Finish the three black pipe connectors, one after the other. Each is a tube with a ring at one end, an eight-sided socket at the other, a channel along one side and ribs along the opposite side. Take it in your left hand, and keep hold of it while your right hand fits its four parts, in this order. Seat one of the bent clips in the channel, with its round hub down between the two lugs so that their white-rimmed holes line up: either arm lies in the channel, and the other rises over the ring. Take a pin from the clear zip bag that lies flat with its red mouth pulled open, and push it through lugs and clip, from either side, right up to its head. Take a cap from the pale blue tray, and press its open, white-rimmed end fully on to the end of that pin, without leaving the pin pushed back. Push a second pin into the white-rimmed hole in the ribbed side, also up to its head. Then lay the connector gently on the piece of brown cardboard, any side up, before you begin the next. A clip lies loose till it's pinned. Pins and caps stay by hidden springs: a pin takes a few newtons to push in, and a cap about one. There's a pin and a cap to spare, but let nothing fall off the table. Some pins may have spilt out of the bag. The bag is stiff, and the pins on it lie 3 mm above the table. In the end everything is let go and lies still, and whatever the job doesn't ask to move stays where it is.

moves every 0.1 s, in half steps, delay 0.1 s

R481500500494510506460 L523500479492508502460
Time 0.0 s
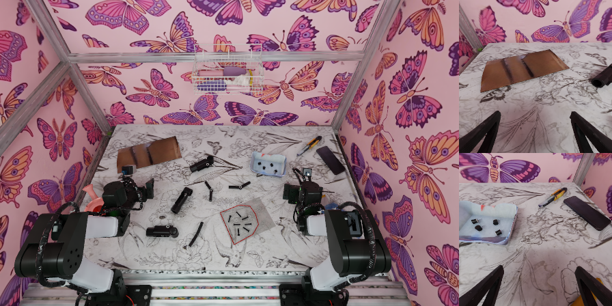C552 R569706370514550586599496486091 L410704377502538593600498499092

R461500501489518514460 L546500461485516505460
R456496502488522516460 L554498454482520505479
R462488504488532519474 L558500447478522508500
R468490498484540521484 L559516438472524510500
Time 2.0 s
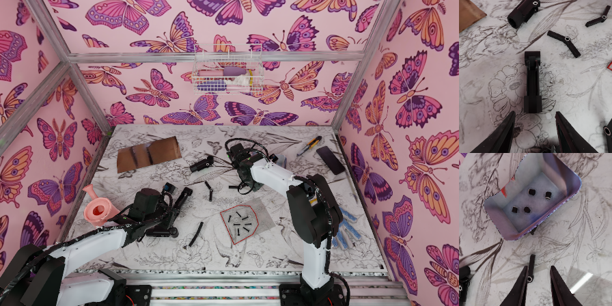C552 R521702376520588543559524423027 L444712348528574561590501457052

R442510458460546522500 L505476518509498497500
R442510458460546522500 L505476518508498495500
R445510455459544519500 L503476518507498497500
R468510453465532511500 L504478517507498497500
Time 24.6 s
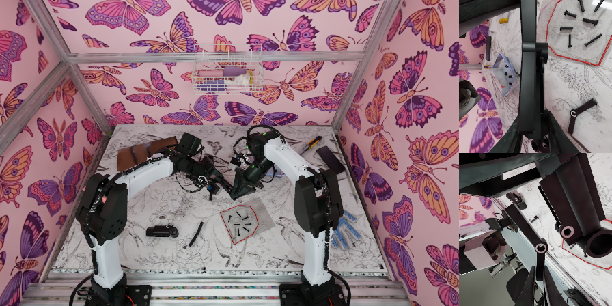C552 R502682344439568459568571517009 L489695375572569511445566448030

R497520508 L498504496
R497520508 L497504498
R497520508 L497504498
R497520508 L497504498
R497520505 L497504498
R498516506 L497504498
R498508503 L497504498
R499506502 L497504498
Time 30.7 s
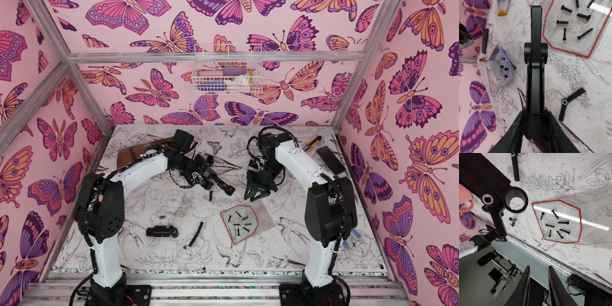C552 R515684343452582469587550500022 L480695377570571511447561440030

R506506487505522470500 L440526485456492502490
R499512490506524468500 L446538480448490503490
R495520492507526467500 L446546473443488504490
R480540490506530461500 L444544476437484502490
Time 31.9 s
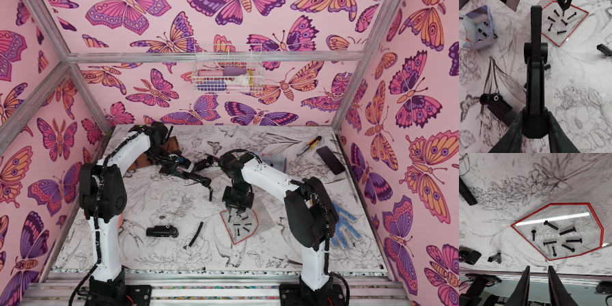C552 R502701338483596479596511474022 L456698378565575490463520409030

R489526514505508489500 L488526478461490498490
R488514516507506493500 L491526477465492499490
R490508520508504495500 L495524478469494497490
R491508521507504497500 L496524476471494498490
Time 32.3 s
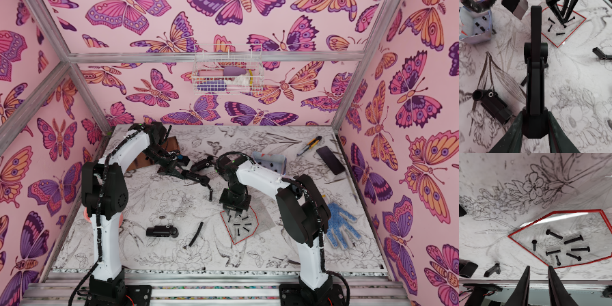C552 R500706339486597479596507471022 L455699378565575487466513407030

R492512516507502497500 L495522478471494498490
R492512516505502496500 L494522480472494496490
R493508515505502496500 L496524481473494497490
R495504511505502496500 L496524481473494497490
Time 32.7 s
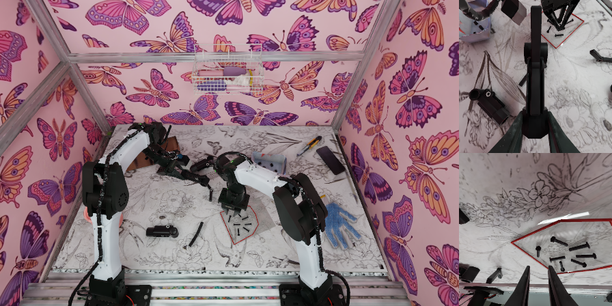C552 R499708341486597480595508471022 L454699377565574485467510406030

R499500509505502496500 L496524481473494497490
R500496507505502496500 L497524482473494497490
R500496507505502496500 L499524480476496497490
R500496507505502496500 L499522480476496497490
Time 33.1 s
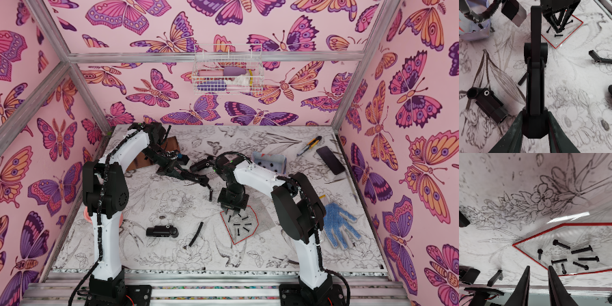C552 R498709341486597480595508471022 L454699377565574485468508406030

R501498506505502496500 L499522480476496497490
R501498506505502496500 L499522480478496498490
R500498504505502496500 L500522481478496498490
R500498504 L499522483479496496490
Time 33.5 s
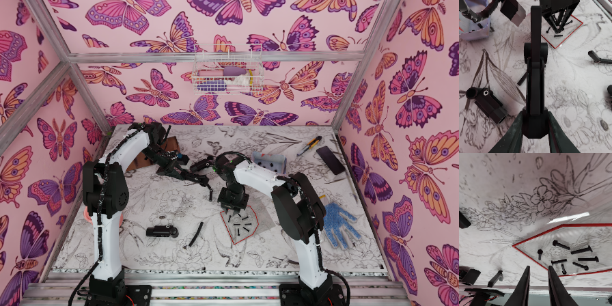C552 R499709342486597480595507470022 L454699377565574484468508405030

R500496504 L499522483479496496490
R501496503 L499522483479496496490
R500496504 L499522483479496496490
L499522483479496496490
R501498503 L499524483479496496490
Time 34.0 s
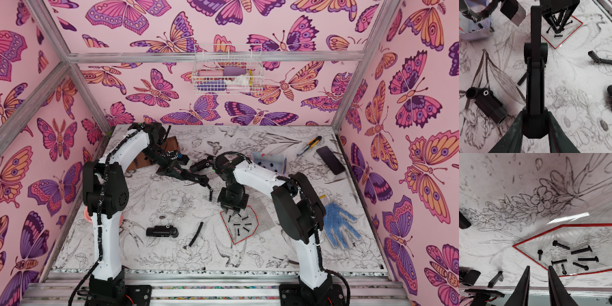C552 R498709342487597481595507470022 L454699377565574484469507405030

R501498503 L499522483481498497490
R501498503 L500514486487498499490
L500506488489498498490
L500504488491500499490
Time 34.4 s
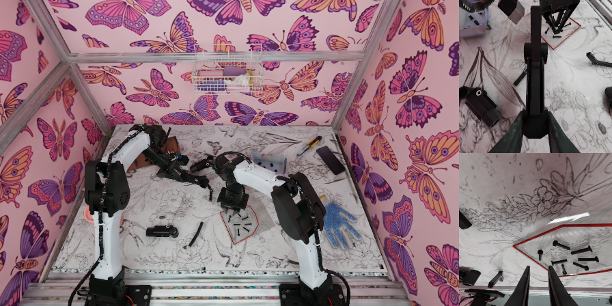C552 R498709342487597481595507470022 L454701376566572481470503405030

L500504488491500499490
L499506490491500499490
L499506490493500500490
R499496502 L500506493493500500490
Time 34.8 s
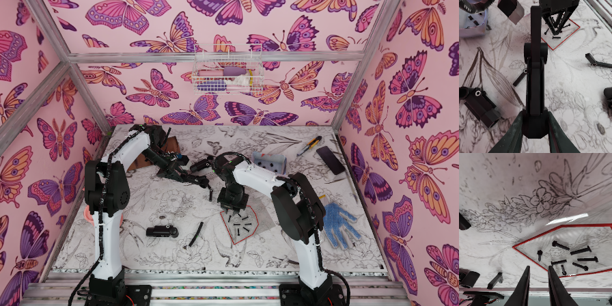C552 R499709342488598482595506470022 L454701375566572481470502405030

R499496502 L500506493493500500490
R497496501 L500506493493500500490
L500506493493500500490
L500506493493500500490
L500506493
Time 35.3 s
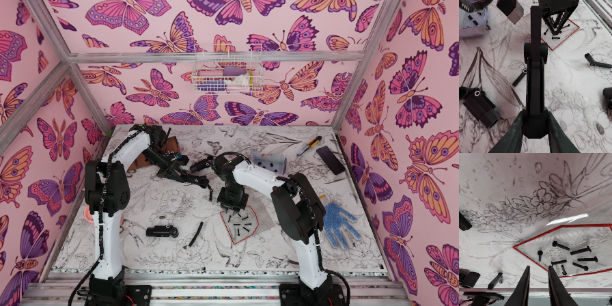C552 R498709342488598482595506470022 L454701375566572480470501405030

L500502496
hold
hold
hold
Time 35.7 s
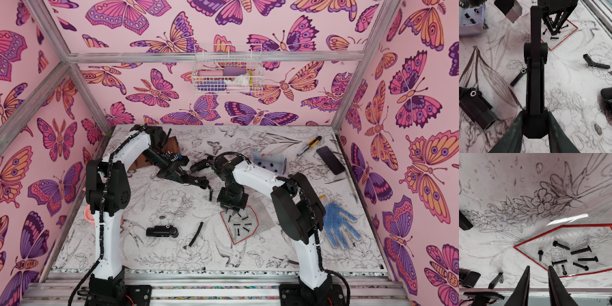C552 R498709342488598482595506470022 L454702374566572478470499405030

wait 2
R501508498497500498500
R503518499
R503524499493500496500
R504530498493500493500
R504532498493500493500
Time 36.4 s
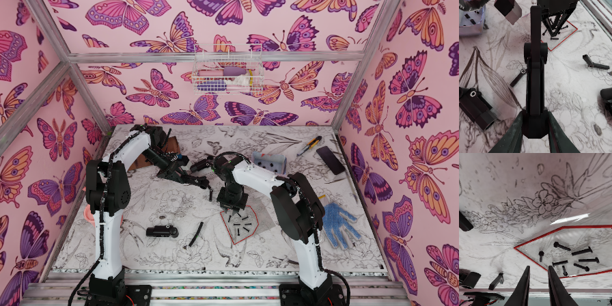C552 R498709342488598482595506470022 L454702374566572478470499405030

R505530496493500493500
R505526496493500493500
R504524498494500494500
R507520497494500494500
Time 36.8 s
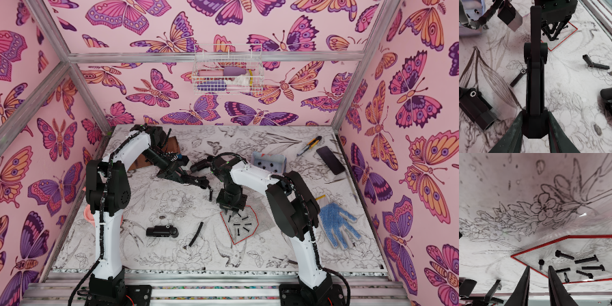C552 R498713343490597480595503470022 L454702374566572478470499405030

R506514494496500495500
R505512496
R508510495
R506510494
R506510494
R506510494
R508510495
R506510494
R506510494
R506510494
R506510494
R506510494
R505510496
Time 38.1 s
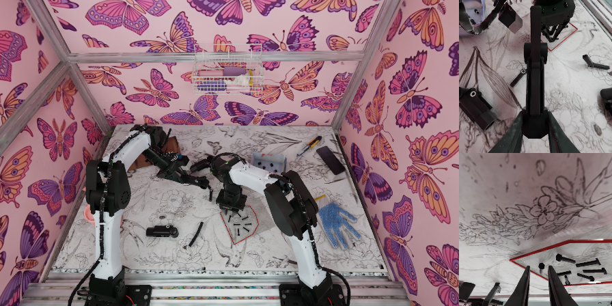C552 R498714343491597479595502470022 L454702374566572478470499405030

R505506496
R504502498
R504500498
R502500497
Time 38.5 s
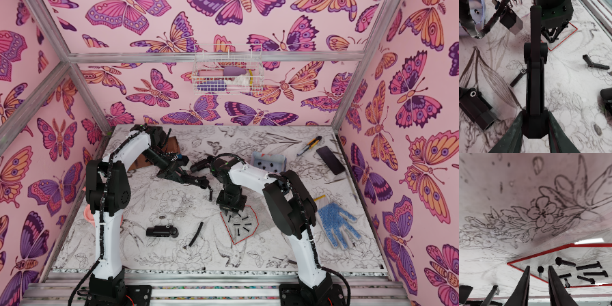C552 R498715342492597478595501470022 L454702374566572478470499405030

R505504496
R505506496497500498500
R505506496
R505506496
R505502496
R505504496
R505502496
R505502496
R505502496
R505502496
R505502496
R505504496
R505502496
R504502498
R504502498
R505504496498500499479
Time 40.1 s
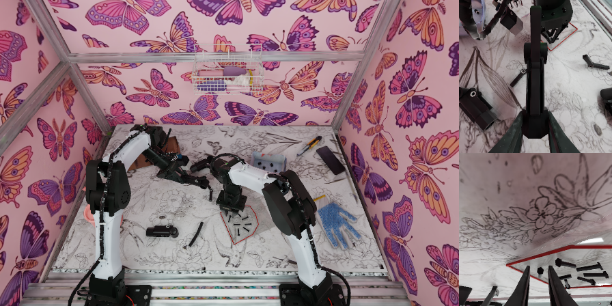C552 R498715342492597478595501470022 L454702374566572478470499405030

R505502496498500499479
R504504498498500499493
R504504498498500499495
R504502498498500499495
R504502498498500499495
R504504498
R504502498
R504502498
R504504498
R504504498
R504502498
R504502498
R504502498
R504502498
R504502498
R504502498
R504502498
R504502498
R504472498
R501442498
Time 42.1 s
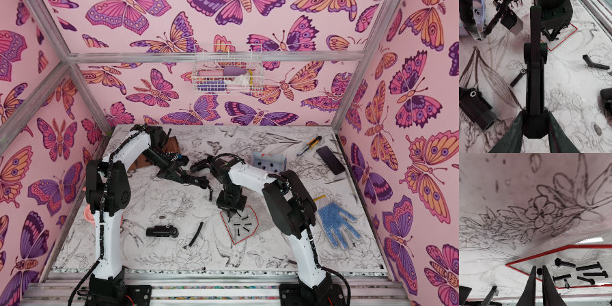C552 R499715342493597477595500470007 L454702374566572478470499405030

R499428502
R498414525508502510495
R504408538514502516495
R505406544516502520495
